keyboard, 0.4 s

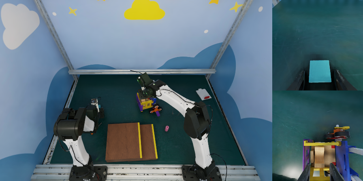R 45 744 565, -15 85 50, 96 1 27, 36. L -287 879 539, -9 52 85, 99 0 10, 50. Camera 892, -1 78 63, 100 1 0

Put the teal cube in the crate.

R> x1 L> r1 w1 x16
